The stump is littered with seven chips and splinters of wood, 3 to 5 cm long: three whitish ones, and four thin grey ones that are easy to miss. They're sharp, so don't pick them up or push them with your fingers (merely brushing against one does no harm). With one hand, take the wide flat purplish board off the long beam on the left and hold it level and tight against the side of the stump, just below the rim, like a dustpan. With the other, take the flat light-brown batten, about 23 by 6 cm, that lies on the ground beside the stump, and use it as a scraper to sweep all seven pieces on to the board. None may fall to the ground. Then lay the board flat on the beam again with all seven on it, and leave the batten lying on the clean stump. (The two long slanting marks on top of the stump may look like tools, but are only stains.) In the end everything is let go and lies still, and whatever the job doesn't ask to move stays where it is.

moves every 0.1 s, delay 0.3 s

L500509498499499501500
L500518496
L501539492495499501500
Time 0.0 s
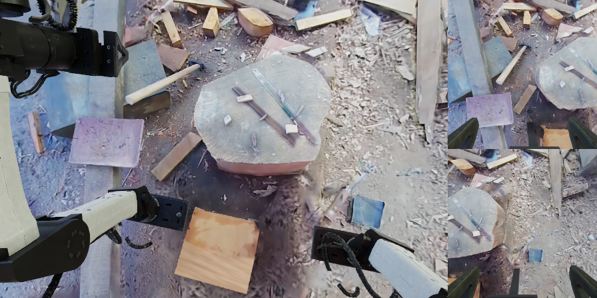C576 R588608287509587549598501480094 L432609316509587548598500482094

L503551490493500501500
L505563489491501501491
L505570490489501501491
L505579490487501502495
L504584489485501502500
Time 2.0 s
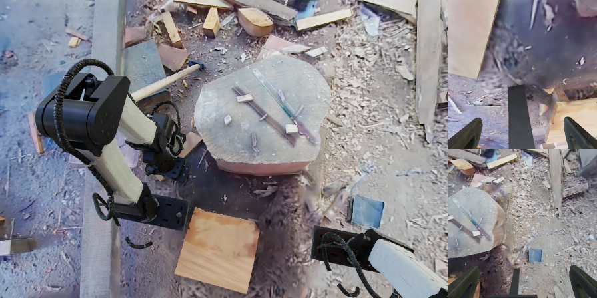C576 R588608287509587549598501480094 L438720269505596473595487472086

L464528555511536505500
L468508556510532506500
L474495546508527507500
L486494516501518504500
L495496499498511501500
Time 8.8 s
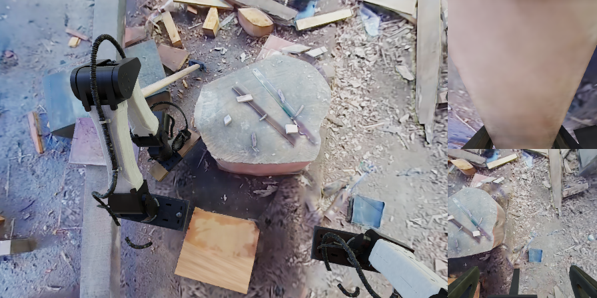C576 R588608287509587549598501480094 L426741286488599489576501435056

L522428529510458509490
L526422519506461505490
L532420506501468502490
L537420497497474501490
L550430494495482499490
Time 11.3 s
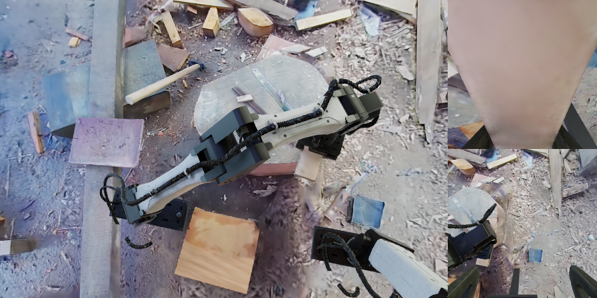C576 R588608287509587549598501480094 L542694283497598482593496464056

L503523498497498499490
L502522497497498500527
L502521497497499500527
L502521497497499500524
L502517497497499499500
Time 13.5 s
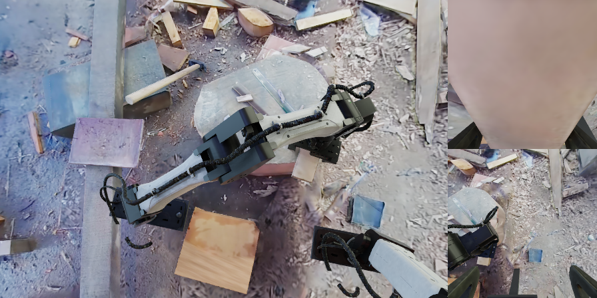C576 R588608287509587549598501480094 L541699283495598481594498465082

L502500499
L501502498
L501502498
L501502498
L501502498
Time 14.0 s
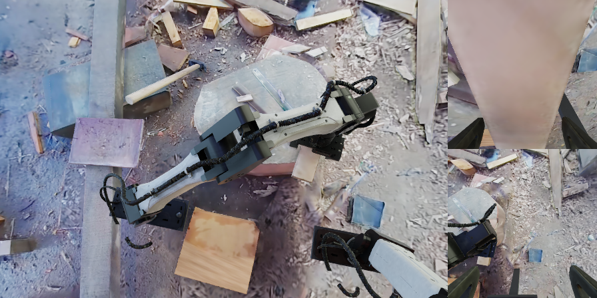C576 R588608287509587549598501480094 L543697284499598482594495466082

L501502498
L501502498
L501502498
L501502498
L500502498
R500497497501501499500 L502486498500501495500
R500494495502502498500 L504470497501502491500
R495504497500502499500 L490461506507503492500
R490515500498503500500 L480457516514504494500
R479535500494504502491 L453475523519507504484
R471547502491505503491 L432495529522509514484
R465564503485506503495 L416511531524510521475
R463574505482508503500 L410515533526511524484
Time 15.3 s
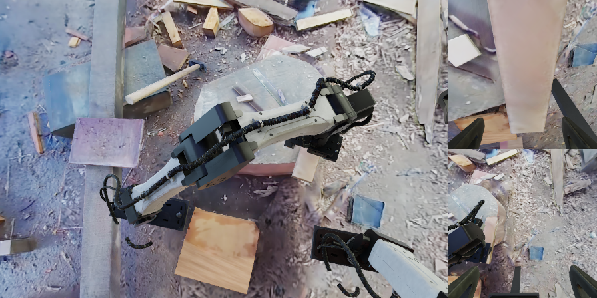C576 R585612286508589545598501480092 L537686284504599486593491464078

R462576502483510501500 L410510534527512524491
R461576500484511500500 L414504536528513522500
R460571496488512499500 L416502537529513522500
R460568495490512499500 L415502537529513523500
R457569491490512500500 L414502536529512525500
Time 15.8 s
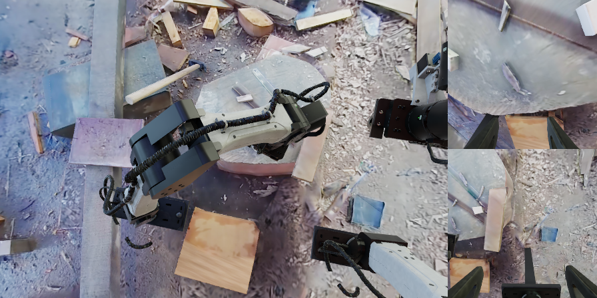C576 R566645284502599517598501480086 L499689290476596511585527455051

R453570488489512502500 L414501535528512526500
R455565487491512502500 L415499531528511527500
R458559486492512502500 L416497528528511528500
R468544490495510502500 L414497520526510532500
R475532492497509501500 L412498513524510536500
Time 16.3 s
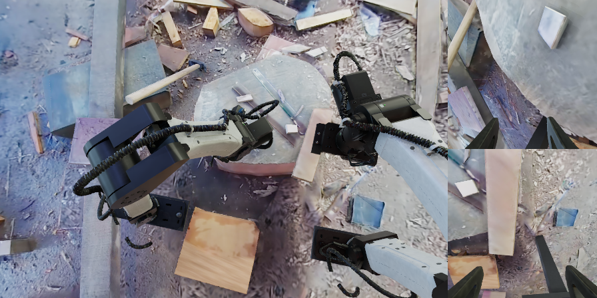C576 R549671279504600500597496474086 L465693295454581535569558456051

R486517496498507501500 L422491507523508535500
R492508497499505501500 L431486502522507534500
R499500497499503500500 L454480505521506526500
R502494498499501499500 L470478507520504521500
R503494496 L492482513515504512500
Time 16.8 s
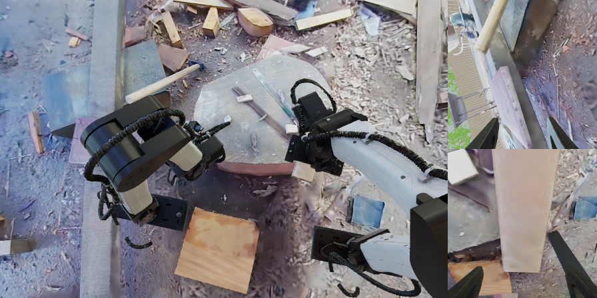C576 R539686276502600495594496467086 L427696293431550552536586465051

R503494496 L502486513511503507500
R503494495 L504489510507503506500
R502494495 L501490506505502506500
R502494495 L500490505504502506500
R503494496 L500490504504501506500
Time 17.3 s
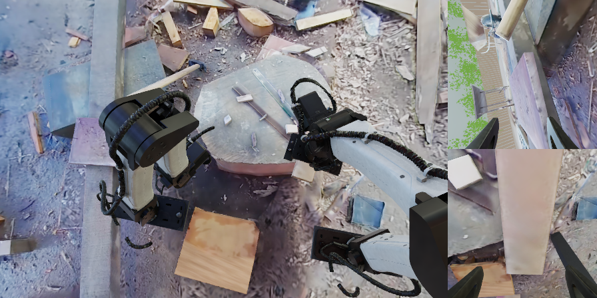C576 R538686277502600496594497466086 L417693294427533560523594476051

R503494496 L500490504504501506500
R503494495 L499490503504501507500
R502494495 L498490502503501507500
R502494495 L498490502503501507500
R502494495 L498490502503501507500
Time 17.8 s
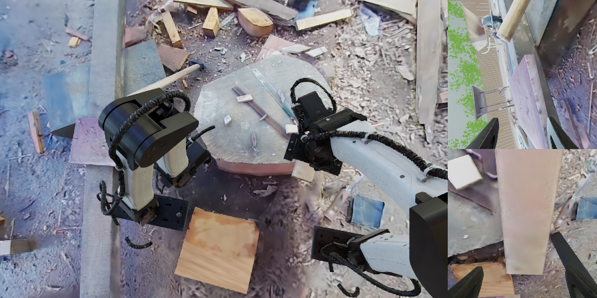C576 R538686277502600496594497466086 L418693294427533560523594476051

R503494496 L498490502503501507500
R503494496 L498490502503501507500
R503494496 L498490502503501507500
R502494495 L498490502503501507500
R502494495 L498492502503501506500
R502494497 L498494501502501505500
R502495498 L499496500501501504500
R502495498 L499498500
R501495498
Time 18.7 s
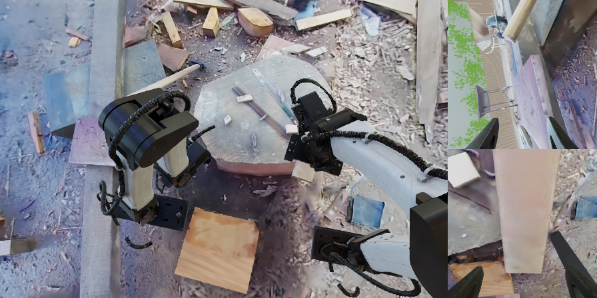C576 R539686276502600495594496466086 L417692295427529561520596479051

R501495498
R501495498
R502495498
R502495498
R501495499
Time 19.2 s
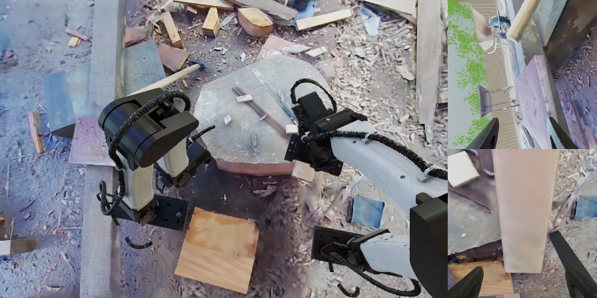C576 R539686276502600495594496466086 L417691295426527562519596480051

R501496499
R501496500
R501496500
R500496500
R500496500
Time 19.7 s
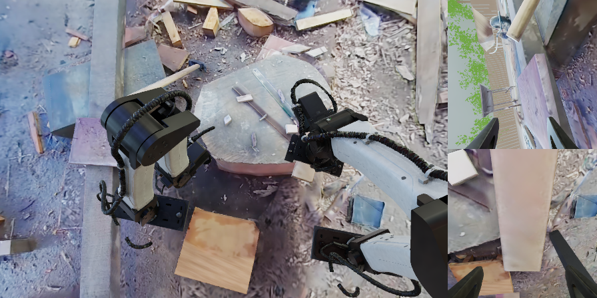C576 R539685276502600494594496466086 L417691295426526562517596479051

R500496500
R501497500
R501496500
R501497500
R500497500
R500498500
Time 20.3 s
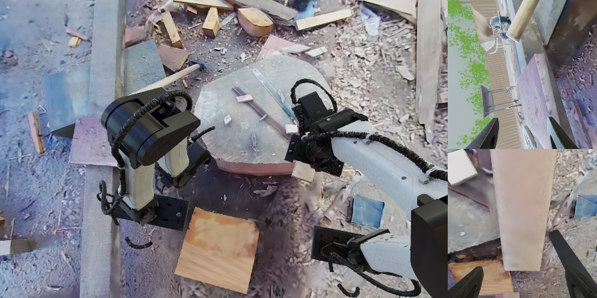C576 R539685275502600494594496466086 L417691295426526562516596479051

R500498501
R501498501
R501498500
R501498500
R500498500
R500498500
R499508495501501499500 L502512504502497493507
R497517490503503499500 L505523508504494486507
R498532487501502499500 L504529508501493487507
R500542488500502498500 L503530506498494488500
R501538497 L501528503498495491500
R500534500 L500526501498496492500
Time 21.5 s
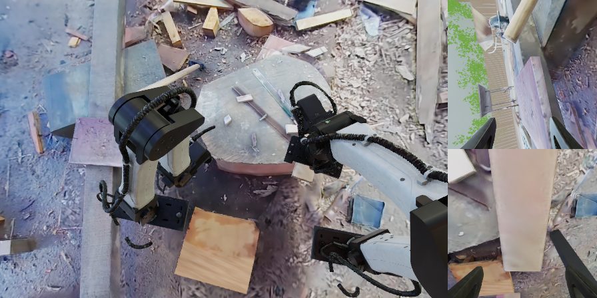C576 R538687274502600494594496465086 L417694296426528561520596481057

R499522502502500499460 L491514497499495497500
R499515502502500499460 L482503493500494501500
R500511499500500499460 L482499499504493503500
R502511497499500498460 L484498504506493505500
R502511497499500498460 L484497507509492508491
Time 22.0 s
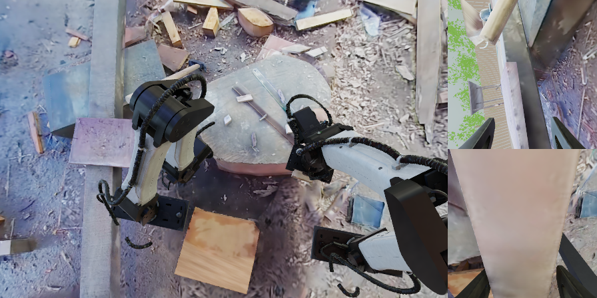C576 R538696272503600494593495464061 L417701297424532557526595481059

R502511497499500498460 L483496508510491509491
R500502501501500499490 L482495506510490509486
R498493506503500500490 L483494505509490509491
R498483510505500500490 L486493505509490507487
R497472513507500500490 L487494505508491506491
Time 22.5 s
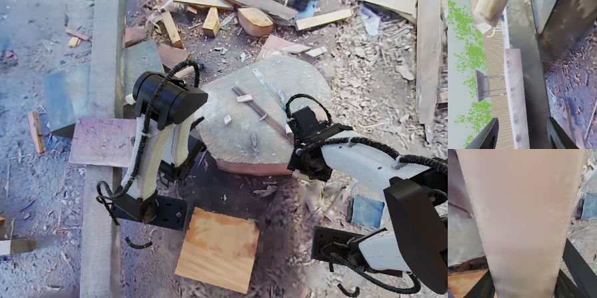C576 R538696272502600494593496464056 L409702296416523550519597487049

R498466513507500500490 L491494503506494504495
R499464510505500499490 L494496501503496503500
R503482498499500498490 L497497499498498502500
R507498487494499497490 L497498495494499501500
R507503487494499497490 L497499496494499501500
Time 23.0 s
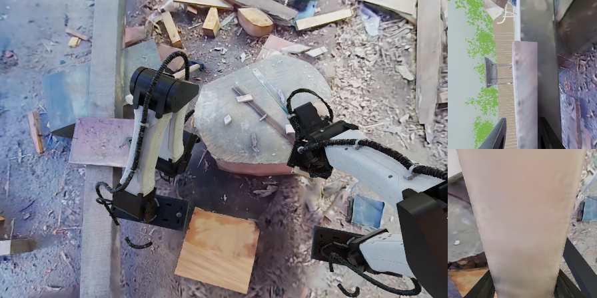C576 R537690275500600499593499464056 L405701297410512542511599495035

R505503490495499497490 L497498497496499500500
R505503491496499498490 L498498499
R504503493497499498490 L499498500
R504503493497499498490 L499498500
R504503493497499498490 L499498500
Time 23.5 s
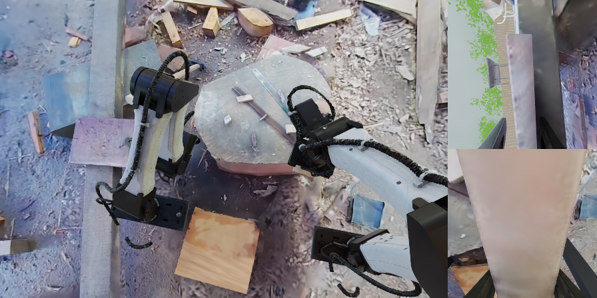C576 R537688274501600497593498464056 L404701296410512542509599491035

R504503493497499498490 L499498500
R504503494497499498490 L499498500
R504503493497499498490 L499498501
R503503494497499498490 L499498501
R503502495 L499498501
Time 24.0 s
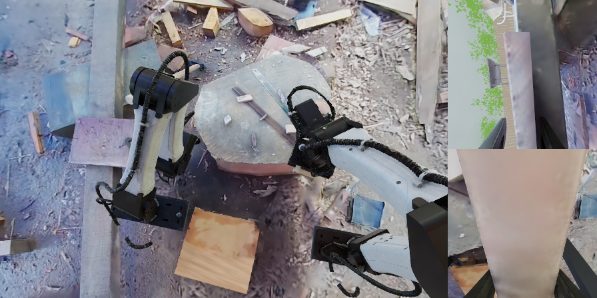C576 R537688274501600497593498464056 L404701296410512542508599489035

R503502495 L499498501
R503502495 L499498501
R503502496 L499498501
R503502496 L499498501
R502502496
R502502496
R503502496 L499501498
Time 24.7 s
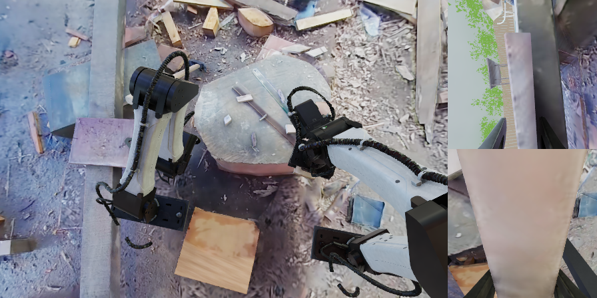C576 R538688274502600496593497464056 L404701296410512542509599490035

R502502496 L499502498
R502502496 L500502499
R503502496 L500501498
R503502496 L500501499
R502502496 L500501499
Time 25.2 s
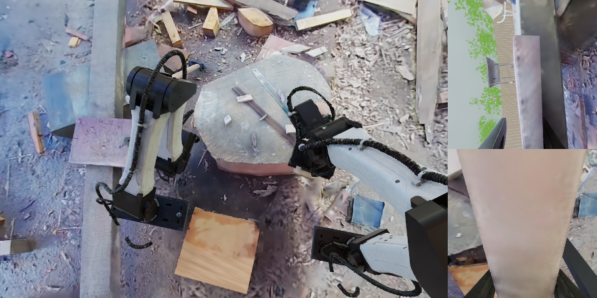C576 R538688274502600496593497464056 L404700296410512541510599491035

R502502496 L500502499
R503502496 L500502499
R507501503498499495490 L502501503503500497466
R511500509498499492490 L504501506506501495466
R516500515496499488490 L502499502505501496486
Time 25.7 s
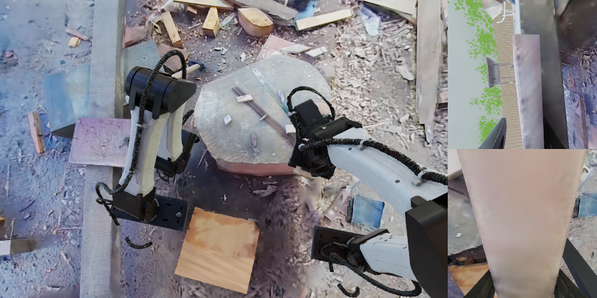C576 R538688274502600496593497464056 L404700296410513541510599491035

R519497521496499485490 L500502497501501496489
R522497521495499484490 L500501497500501497489
R525496517493500483490 L500500498499501497489
R524496510493499485490 L499484498500500502490
R522496506494499487490 L498467496501499508490
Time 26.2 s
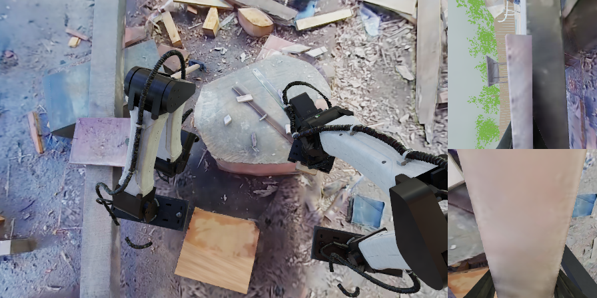C576 R539689278510599491593487464056 L404699296410512541510599495013

R518496501496499490490 L498460496501499508490
R514496499497499492490 L498457496500499508490
R508497497497499496490 L502463499500500508490
R504498495498500499490 L505470503501500508490
R503498496 L508476502499502507490
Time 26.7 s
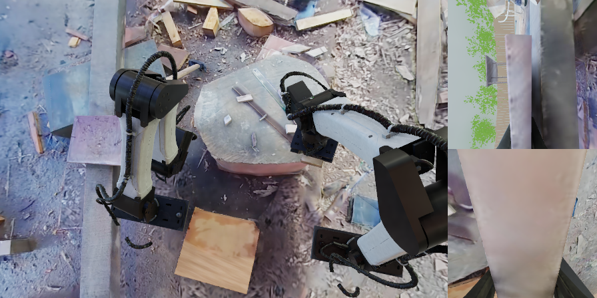C576 R544689282521597486590475465056 L404691296410513542513599498012

R503498496 L509478499498503507490
R503498496 L511478497499505505490
R503498496 L508484495499502506490
R503498496 L510485494498503505490
R503498496 L513486493495505506490
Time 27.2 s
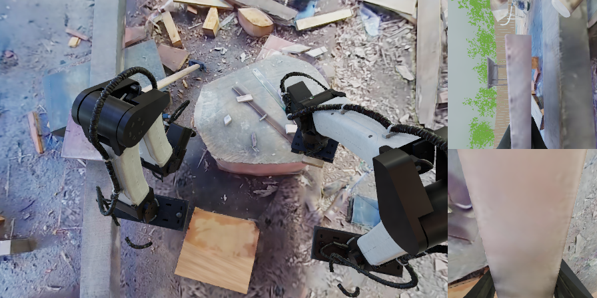C576 R544689282522597486590474465056 L406683297412513545514599499012

R503498497 L517484489493508508490
R503498497 L521480486494510509490
R502499498 L525477485494511510490
R502499499 L536470483497513511490
R502499499 L545464482501514512490
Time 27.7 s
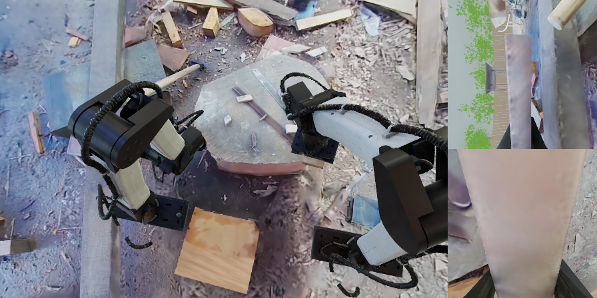C576 R544689281522596485590474465056 L412681297415515550516599497012

R502499499 L552464479506514513490
R502499499 L553464476510512514490
R502499499 L552474476512509512490
R502499499 L551482477513507511490
R502499499 L543503479513507505490
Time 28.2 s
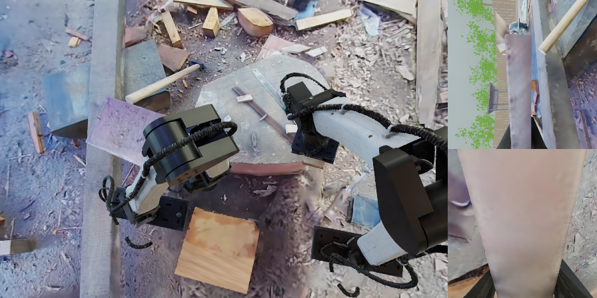C576 R544689281523596485590473465056 L432677292429512569514599497012

L536520480512508501490
L508529483510508501490
L485532485508507503490
L474531486505507504490
L474530486502509505490
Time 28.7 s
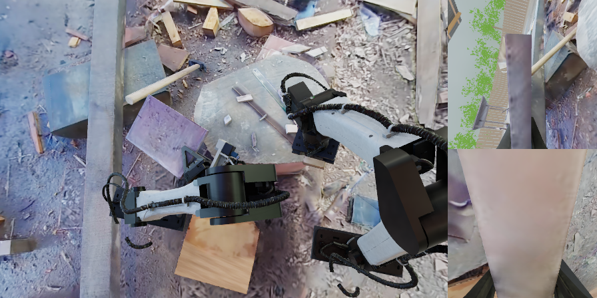C576 R545689281523596484590473465056 L455686286446504584525596511012

L478524483500513506490
L479519482499515507490
L480509484498513515490
L481501488498509523490
L482493491498506529490
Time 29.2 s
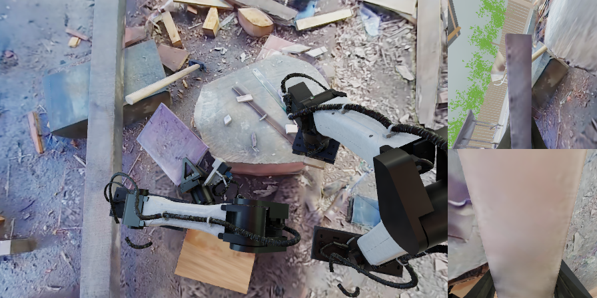C576 R545689280523596484590473465056 L451700281461504592531595509012

L482488493499505533490
L484487494499504531490
L487488495500504528490
L492491496501501520490
L496492496502499513490
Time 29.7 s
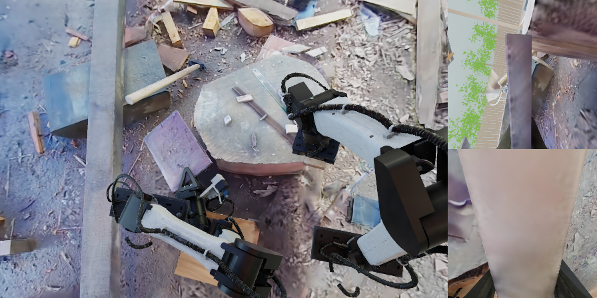C576 R545689280523596484590473465056 L451706275479509597520598495012

L495489498504498511490
L495487499504498511490
L494486500505498511490
L493484500505498512490
L494484500505499512490
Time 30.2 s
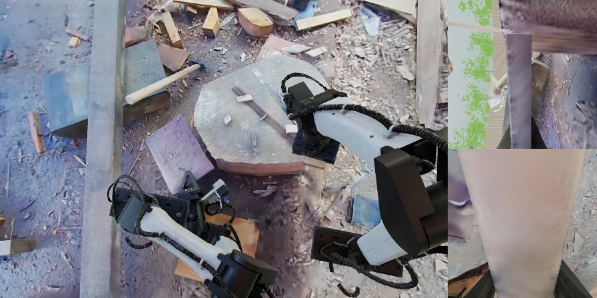C576 R545689280523596484590473465056 L451709273481513597516598490012

L494484500505499512490
L494484501505499512490
L494484501505499511490
L494483501506499511490
L494483501506499512490
L494483501506499512490
L494483501506499512490
L494483500506499512490
R499513499499498500490 L494483500506499512490
R498525498499497500490 L494483501506499512490
R494530498499496501490 L493482501506499512490
R488531501499496502490 L493482501506499512490
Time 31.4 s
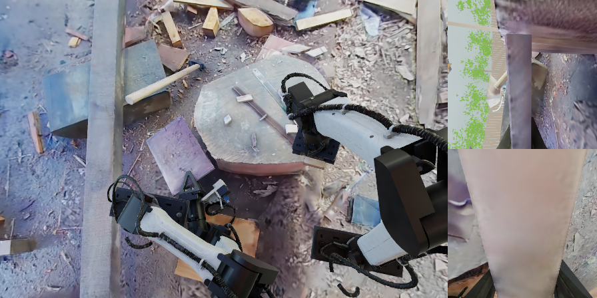C576 R545689280523596484590473465056 L451710273481514597516598490012

R476523508501490504490 L493482501506499512490
R464515513503484505490 L493482501506499512490
R455511505500479505490 L493482501506499512490
R451508498496476505490 L493482501506499512490
R448509498497481505490 L493482501506499512490
